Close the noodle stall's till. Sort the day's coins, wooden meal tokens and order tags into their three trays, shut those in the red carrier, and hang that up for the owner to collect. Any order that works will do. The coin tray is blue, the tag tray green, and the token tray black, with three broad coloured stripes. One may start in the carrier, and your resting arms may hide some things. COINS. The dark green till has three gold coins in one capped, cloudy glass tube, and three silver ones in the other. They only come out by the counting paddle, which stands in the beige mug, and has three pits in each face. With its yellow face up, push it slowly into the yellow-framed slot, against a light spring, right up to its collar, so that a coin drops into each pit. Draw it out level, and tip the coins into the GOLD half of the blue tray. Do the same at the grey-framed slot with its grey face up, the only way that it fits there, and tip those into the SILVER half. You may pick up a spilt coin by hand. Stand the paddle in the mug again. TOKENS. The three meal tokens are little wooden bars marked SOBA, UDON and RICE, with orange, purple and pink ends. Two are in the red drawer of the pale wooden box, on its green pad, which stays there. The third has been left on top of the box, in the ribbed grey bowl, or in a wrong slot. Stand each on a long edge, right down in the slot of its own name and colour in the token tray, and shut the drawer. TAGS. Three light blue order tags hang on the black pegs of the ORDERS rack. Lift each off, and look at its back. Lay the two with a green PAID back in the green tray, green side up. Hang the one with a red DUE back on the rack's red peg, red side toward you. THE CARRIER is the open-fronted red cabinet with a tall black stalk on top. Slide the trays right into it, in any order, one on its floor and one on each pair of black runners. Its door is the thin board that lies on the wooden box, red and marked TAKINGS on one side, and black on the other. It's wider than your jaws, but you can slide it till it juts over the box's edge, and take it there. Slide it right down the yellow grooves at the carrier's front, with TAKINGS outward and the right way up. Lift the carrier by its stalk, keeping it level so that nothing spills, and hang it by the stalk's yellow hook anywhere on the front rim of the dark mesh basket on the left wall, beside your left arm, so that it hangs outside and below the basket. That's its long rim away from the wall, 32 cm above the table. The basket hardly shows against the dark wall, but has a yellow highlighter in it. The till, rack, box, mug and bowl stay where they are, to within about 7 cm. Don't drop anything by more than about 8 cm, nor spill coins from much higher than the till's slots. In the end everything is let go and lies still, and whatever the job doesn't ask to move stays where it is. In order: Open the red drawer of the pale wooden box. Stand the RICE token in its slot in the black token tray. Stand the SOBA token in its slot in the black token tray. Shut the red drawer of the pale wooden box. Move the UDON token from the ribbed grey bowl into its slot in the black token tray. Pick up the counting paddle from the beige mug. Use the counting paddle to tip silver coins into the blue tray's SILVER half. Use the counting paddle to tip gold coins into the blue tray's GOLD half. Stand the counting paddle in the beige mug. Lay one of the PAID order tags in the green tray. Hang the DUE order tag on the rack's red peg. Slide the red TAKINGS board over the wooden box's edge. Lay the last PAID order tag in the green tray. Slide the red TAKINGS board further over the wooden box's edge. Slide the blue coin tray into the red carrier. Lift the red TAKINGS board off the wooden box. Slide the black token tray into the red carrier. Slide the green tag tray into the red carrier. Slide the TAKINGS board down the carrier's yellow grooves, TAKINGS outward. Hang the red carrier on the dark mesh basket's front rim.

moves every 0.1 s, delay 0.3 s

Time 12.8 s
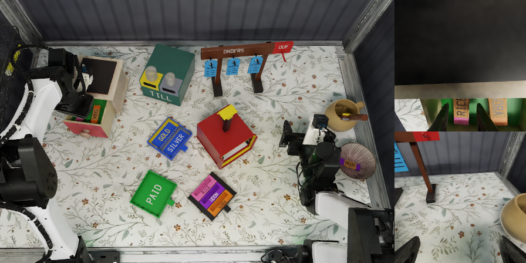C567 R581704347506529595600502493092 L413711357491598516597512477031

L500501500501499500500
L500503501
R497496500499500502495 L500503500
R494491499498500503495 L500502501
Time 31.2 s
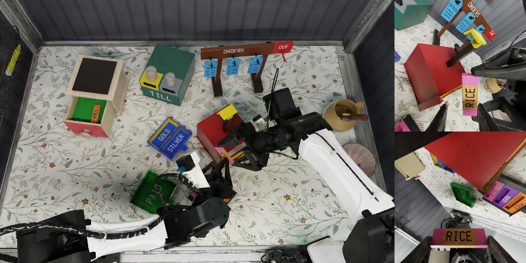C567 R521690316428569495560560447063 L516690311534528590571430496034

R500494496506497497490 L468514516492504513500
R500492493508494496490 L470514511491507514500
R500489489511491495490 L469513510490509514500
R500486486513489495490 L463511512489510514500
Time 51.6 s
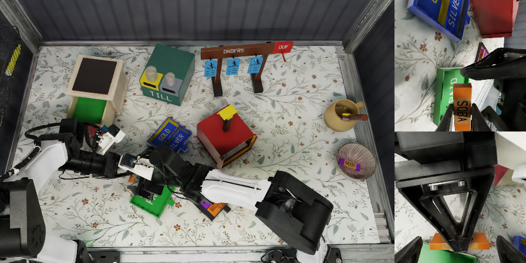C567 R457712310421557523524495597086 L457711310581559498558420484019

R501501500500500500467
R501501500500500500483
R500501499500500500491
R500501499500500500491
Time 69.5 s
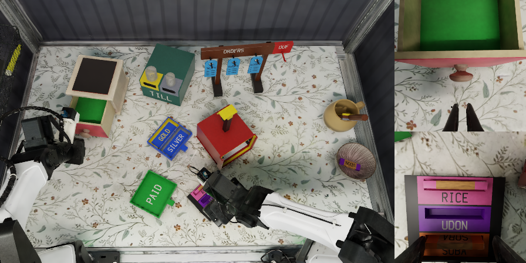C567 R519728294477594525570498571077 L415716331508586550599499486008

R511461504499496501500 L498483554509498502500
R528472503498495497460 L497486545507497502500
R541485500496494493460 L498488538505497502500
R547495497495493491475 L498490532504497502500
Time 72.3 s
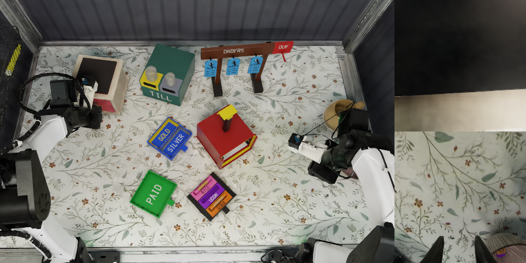C567 R585709313491599512554494584034 L422721361510586550599498483008

R529498502493491498500 L492487497504499501500
R528498501493491498500 L492483493504499501500
R530498501492490498500 L493481489504499501500
R538497505492490498500 L493480485503499501500
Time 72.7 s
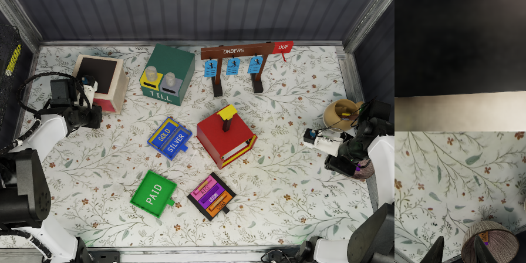C567 R598707318494599510549494587034 L421721361509586550599499483008

R529498502493492498500 L494484487
R525500500492492499500 L494488488
R522501498492492500500 L494493487500499500500
R524502500492493500500 L494495486
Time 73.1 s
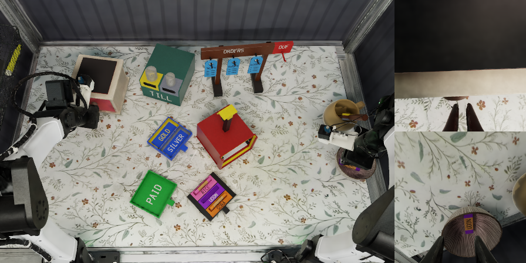C567 R608706321497600508544494590034 L420717360509585552599500484008

R519503498493494500500 L494494487
R508509494493495501500 L496494490
R501513493493496502500 L497495491
R499516493494497502500 L497497491
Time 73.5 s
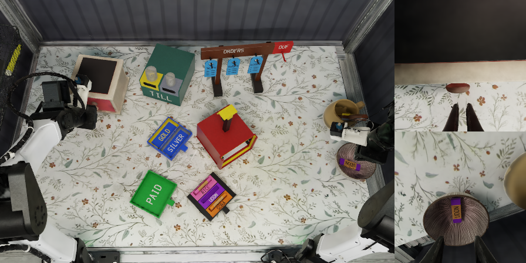C567 R618706324500600506539494592034 L419714358508584554599500485008

R499518493494498502500 L497497492
R499519493494499502500 L497497492
R499516493494499502500 L498497493
R499515494495499502500 L499498496
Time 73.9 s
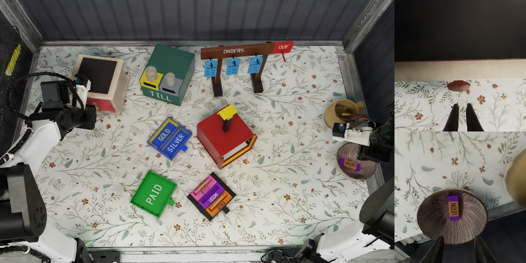C567 R620707324501600505537495593034 L419714358508584554599500486008

R498516493495499503500 L500500498
R498517493495500503500
R498515493495500503500
R497512494495499503500
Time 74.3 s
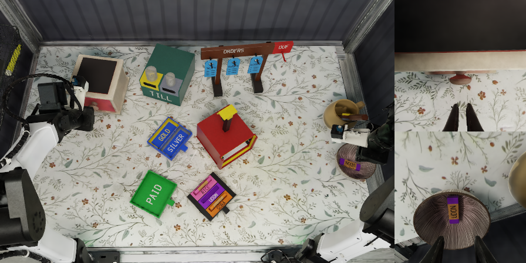C567 R620710324501600504536495593034 L418713356508584554599500486008

R497510494495499503500
R497509493495499503500
R496509493495499503500
R496509492495499503500
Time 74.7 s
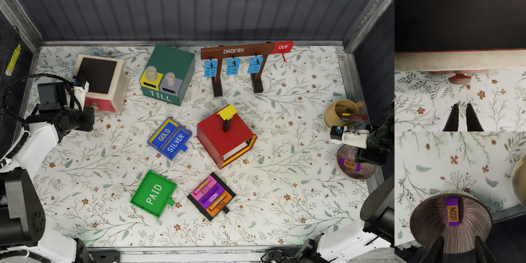C567 R621712324501600505537495593034 L418713356508584554599500485008

R496508492495499503500
R497505493496499502500
R497502495497500501500
R498500497
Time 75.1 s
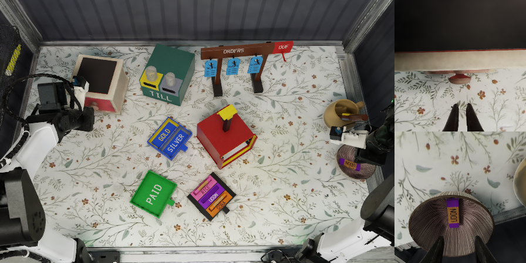C567 R621713324500600503537497593034 L418713356508584554599500485008

R499500498
hold
hold
hold
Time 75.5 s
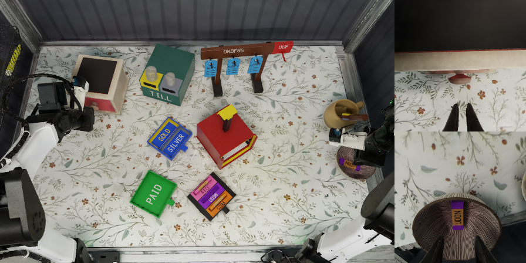C567 R620714322499600501536500593034 L418713356508584554599500485008

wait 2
R501506499
R502512496500499501500
R503519496
R505520499
R505515503
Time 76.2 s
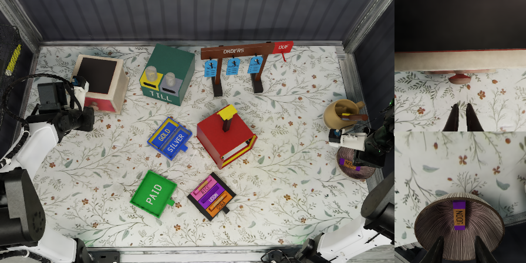C567 R620715322499600499536501593034 L418713356508584554599500485008

R505512506503499499500
R505510506504499498500
R504511505503499499500
R503510504503499499500
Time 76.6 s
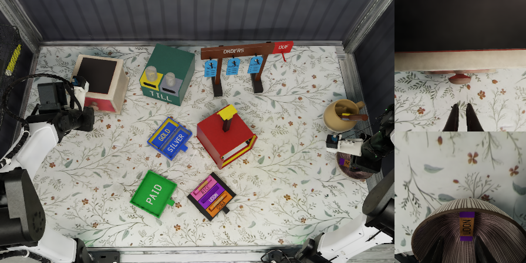C567 R620720319497600497536504593034 L418713356508584554599500485008

R504509505503499499500
R504509505503499499500
R504510505503499499500
R504507505
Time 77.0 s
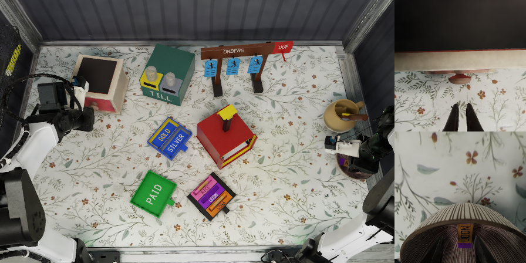C567 R620723320498600497536503593034 L418713356508584554599500485008

R503504504
R503502504
R503501504
R503501503
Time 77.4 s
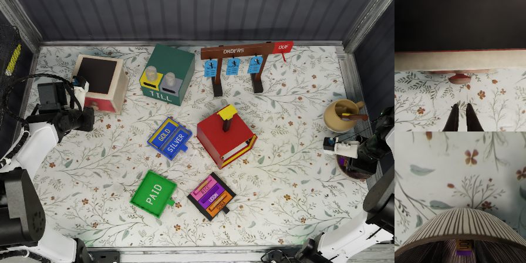C567 R620726320498600498536503593034 L418713356508584554599500485008

R502501502
R502501502
hold
hold
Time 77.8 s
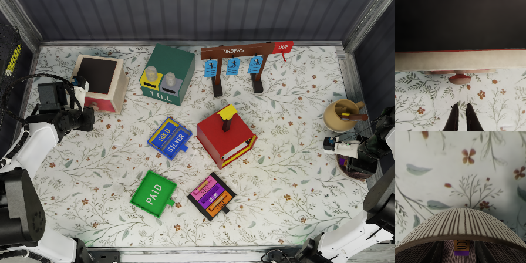C567 R621726321498600499535502593034 L418713356508584554599500485008

hold
hold
hold
R500502501
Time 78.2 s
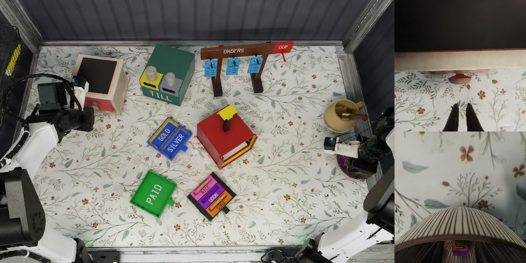C567 R621726321499600500535501594034 L418713356508584554599500485008

R500504501
R500506500 L508496499500499498540
R500507499 L516492497500499495540
R499506499 L525482492499498490540
R500503500 L533473487499497485539
L529471488500498486529
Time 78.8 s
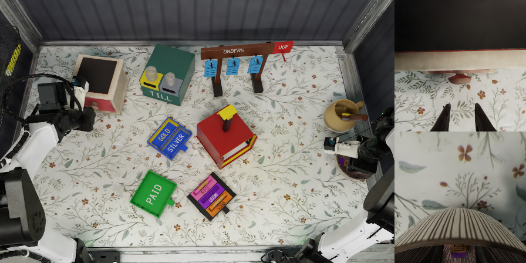C567 R621727321499600500535500594034 L418713356508584554599499486036

R500501500500500500478 L531467485499497484511
R499501500500500500478 L534469481497496482500
R499501500500500500488 L534472480496497482500
R499501500500500500493 L538471478496497481500
